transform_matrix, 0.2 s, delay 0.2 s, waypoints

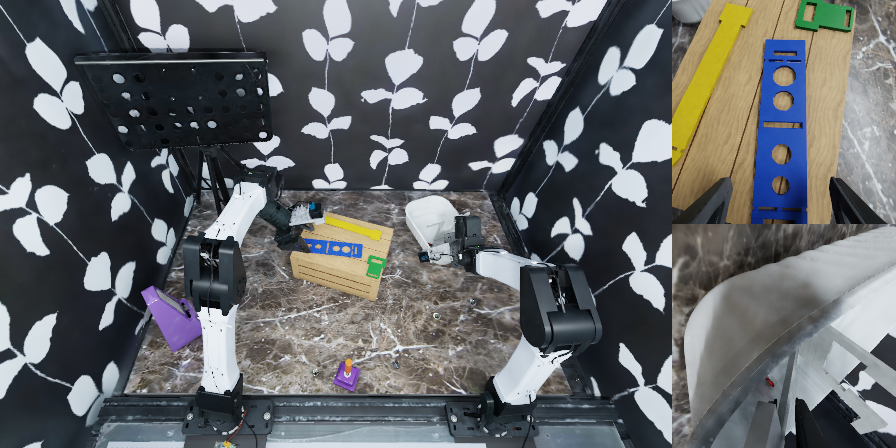R 452 -306 67, 67 -18 -72, 74 26 62, 16. L 406 138 157, -5 -63 -77, -100 7 1, 70. Camera -120 63 871, 63 0 -78, 1 -100 1
right matrix: -0.074 0.737 0.671 0.452 0.947 0.263 -0.185 -0.306 -0.313 0.622 -0.718 0.067; gripper: 0.016
left matrix: -0.048 -0.997 -0.052 0.406 -0.771 0.070 -0.634 0.138 0.636 0.010 -0.772 0.157; gripper: 0.070

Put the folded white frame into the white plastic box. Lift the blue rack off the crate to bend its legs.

right matrix: -0.073 0.726 0.684 0.442 0.947 0.265 -0.181 -0.302 -0.312 0.634 -0.707 0.089
left matrix: -0.072 -0.994 -0.081 0.405 -0.768 0.107 -0.631 0.136 0.636 0.017 -0.771 0.126
